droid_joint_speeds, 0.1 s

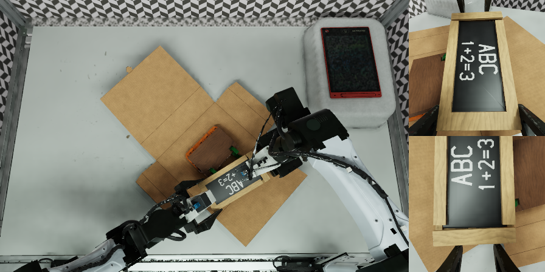R joints 22 99 82 -71 -13 -98, 276 -149 118, -7 22 -97, 86 50 5, 36. L joints -59 85 18 44 -1 4, 193 -11 73, 48 -77 -42, -86 -51 -6, 84. Camera 155 7 851, 25 -1 -97, -1 -100 1

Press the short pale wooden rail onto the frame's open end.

[-0.01, 0.01, 0.00, 0.01, 0.00, 0.01, 0.62, -0.03, -0.01, -0.01, -0.01, -0.07, -0.03, 0.25]
